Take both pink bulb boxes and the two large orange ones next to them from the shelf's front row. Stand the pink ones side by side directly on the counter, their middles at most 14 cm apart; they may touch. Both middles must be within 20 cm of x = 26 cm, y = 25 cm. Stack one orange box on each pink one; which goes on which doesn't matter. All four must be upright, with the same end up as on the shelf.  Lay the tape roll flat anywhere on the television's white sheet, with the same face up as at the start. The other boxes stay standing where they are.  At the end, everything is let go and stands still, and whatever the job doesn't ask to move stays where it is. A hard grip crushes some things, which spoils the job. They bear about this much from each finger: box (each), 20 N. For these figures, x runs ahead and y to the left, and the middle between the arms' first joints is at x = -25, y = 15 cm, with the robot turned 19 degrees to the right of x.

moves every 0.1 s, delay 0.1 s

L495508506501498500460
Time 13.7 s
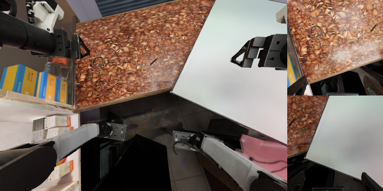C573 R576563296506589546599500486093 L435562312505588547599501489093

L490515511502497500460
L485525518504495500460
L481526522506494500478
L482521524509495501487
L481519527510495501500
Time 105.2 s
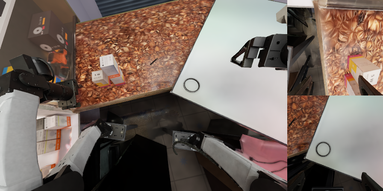C573 R576563296506589546599500486093 L413603283481596521479476595077

L478519480507474496500
L478518479507474496500
L479516480507475497500
L479514479507475497500
L480513478507476496500
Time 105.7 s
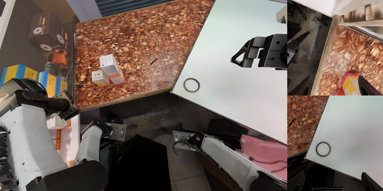C573 R576563296506589546599500486093 L404610274477595521449470581077

L480511476506475495500
L481510475506476495500
L482508474505476494500
L483509472505477492500
L483508473505477490500
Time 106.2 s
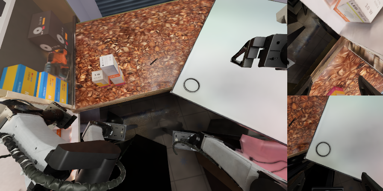C573 R576563296506589546599500486093 L394613262472594520422465552077

L482506474505477489500
L478503479505478489500
L472498483505478490500
L468496488506477490500
L466497491506476489500
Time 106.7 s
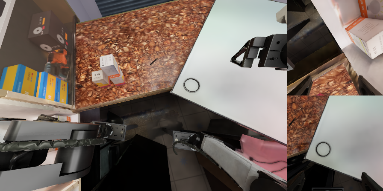C573 R576563296506589546599500486093 L386616252480597517406476525077

L466499494506475488500
L467499496507474487500
L470500498507475487500
L474501500507475488500
L488502501506482489500
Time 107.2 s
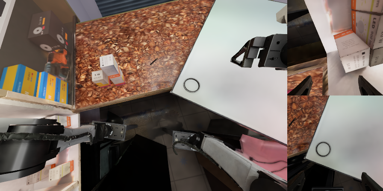C573 R576563296506589546599500486093 L370616250485597519401486496077

L492503501505484490500
L492503500505485490500
L493503499504487490500
L494504499504488491500
L497505499504490491500
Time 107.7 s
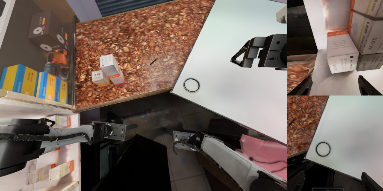C573 R576563296506589546599500486093 L363616250487597522402491480077

L498505499504491491500
L498505499503492492500
L499506499502494492500
L499506499502495493500
L498506498502495493500
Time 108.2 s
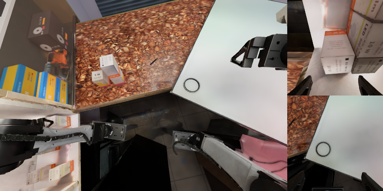C573 R576563296506589546599500486093 L360618250488596523404495473077

L500505498502496494500
L502504498502496495500
L503503499501497495500
L503503499501497495500
L504503499501497495500
L504503499501497495500
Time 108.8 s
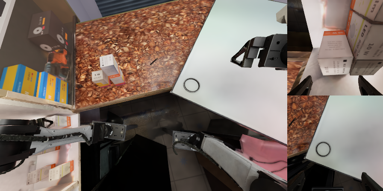C573 R576563296506589546599500486093 L359618250489596524404496471077

L504502499501498495500
L504501499501498496500
L504501500500499497500
L504501500
L502500500
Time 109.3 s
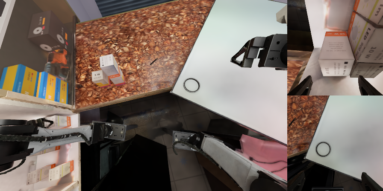C573 R576563296506589546599500486093 L359619250492597525405500469077

hold
hold
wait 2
L499503501
L499506501500499500500
L499509501
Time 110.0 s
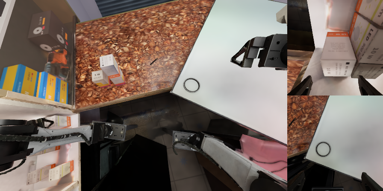C573 R576563296506589546599500486093 L360619250493597525405501469077

L499509501
L500510501
L501512501
L501511501
L501509501
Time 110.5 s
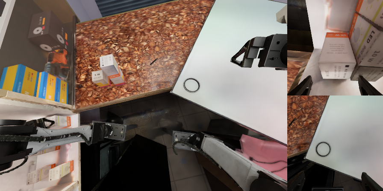C573 R576563296506589546599500486093 L359620250492597525405501467077

L501506500
L502505500
L502505501
L502504501
hold
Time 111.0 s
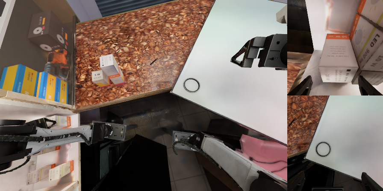C573 R576563296506589546599500486093 L360622250493597525406501467077

hold
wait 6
L500500500
L501500501
L501502501
L500503501
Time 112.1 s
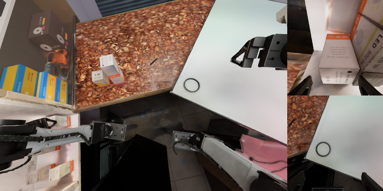C573 R576563296506589546599500486093 L360623250493597525405501467077

L499503500
L498503500
L498504500
L498505500
L499505500
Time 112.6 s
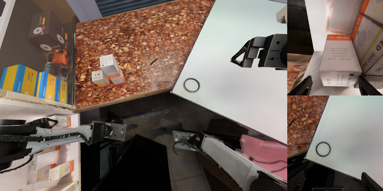C573 R576563296506589546599500486093 L360624250493597525405501467077

L499506500
L499505500
L498503500
L498502500
L499502500
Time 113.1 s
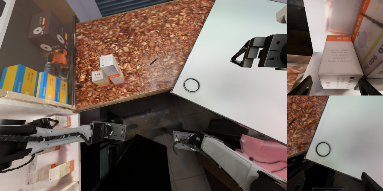C573 R576563296506589546599500486093 L360625250492597525405501467077

L499502499
L499502500
L499502500
L499502500
L499502500
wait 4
L499502500
L499505499
L499508499
